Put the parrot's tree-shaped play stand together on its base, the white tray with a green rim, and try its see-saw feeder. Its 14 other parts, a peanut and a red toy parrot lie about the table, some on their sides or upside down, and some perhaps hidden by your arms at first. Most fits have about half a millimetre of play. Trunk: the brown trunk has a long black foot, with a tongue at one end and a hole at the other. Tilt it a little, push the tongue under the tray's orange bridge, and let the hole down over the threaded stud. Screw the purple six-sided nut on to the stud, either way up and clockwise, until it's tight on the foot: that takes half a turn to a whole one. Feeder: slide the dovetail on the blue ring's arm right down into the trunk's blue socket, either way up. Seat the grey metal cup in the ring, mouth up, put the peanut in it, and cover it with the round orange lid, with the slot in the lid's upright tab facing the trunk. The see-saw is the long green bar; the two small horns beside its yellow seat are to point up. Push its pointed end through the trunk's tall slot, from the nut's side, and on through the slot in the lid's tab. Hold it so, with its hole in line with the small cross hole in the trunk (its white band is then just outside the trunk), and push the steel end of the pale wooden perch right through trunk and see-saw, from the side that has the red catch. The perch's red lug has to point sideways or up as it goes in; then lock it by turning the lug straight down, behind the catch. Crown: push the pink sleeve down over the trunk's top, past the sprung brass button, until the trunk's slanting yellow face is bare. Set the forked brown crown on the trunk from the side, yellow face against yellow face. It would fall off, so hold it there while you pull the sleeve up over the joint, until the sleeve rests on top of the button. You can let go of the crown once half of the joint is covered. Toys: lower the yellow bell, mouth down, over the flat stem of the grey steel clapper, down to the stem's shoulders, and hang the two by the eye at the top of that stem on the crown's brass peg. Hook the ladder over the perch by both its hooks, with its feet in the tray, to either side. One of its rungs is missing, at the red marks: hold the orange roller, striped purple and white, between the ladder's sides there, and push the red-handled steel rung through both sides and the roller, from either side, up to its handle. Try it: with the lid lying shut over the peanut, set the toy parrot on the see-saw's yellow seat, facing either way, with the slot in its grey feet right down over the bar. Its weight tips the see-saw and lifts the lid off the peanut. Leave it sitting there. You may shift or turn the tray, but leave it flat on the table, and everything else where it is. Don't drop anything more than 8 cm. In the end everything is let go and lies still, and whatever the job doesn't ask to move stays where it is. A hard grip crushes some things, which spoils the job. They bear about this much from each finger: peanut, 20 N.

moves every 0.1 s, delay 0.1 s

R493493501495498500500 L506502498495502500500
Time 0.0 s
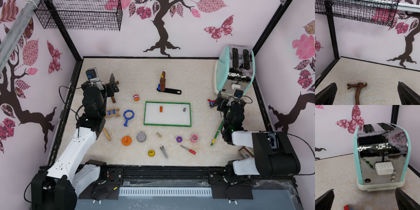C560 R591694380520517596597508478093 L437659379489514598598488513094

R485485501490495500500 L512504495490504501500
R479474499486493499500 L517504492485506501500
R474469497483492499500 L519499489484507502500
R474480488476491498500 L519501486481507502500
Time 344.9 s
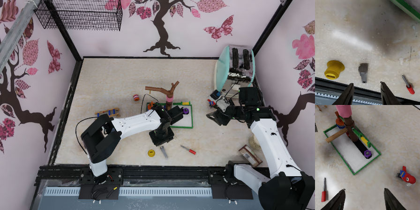C560 R561686351449574543564500577060 L505717321508598485590499544042

L496501498
hold
hold
hold
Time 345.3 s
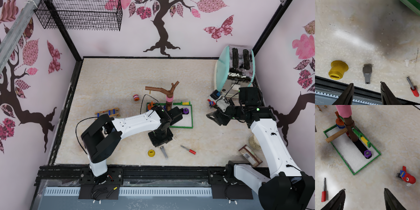C560 R561686351449574543564500577060 L504717320506598484590502544042

hold
L501504499
L501509498501499500500
L502514497
L506515499
L508514501502498498500
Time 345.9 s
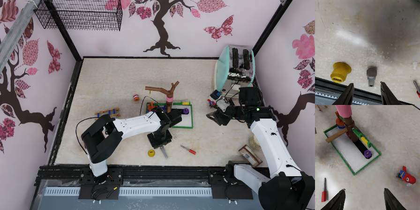C560 R561686351449574543564500577060 L502720318504598483590504543042

L508513503502498497500
L507512502502498498500
L507512502
L508509503
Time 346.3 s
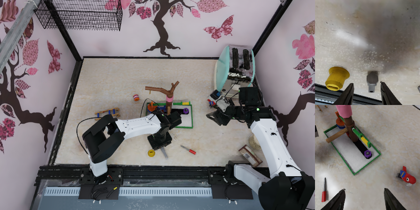C560 R561686351448574543564500577060 L503723318505599484590503544042

L507509503
L506510503
L505508502
L505506502
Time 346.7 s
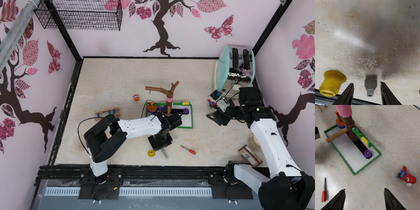C560 R561686350448574543564501577060 L503725318505599484590503544042

L506503502
L505503503
L505503502
L504502502
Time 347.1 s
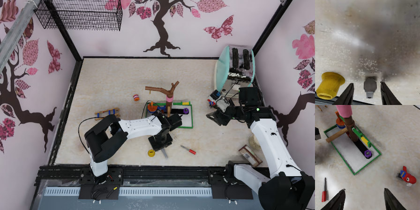C560 R561686350448574543564501577060 L504726318506599484590502545042

L502501501
hold
hold
hold
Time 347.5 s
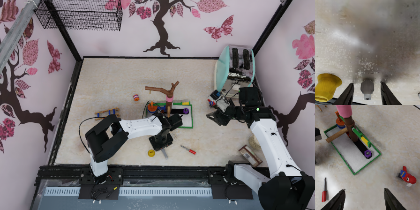C560 R561686350448574543564501577060 L505727318506599485589501545042

hold
L500500500500500500460
L500500500500500500460
L500500500500500500472
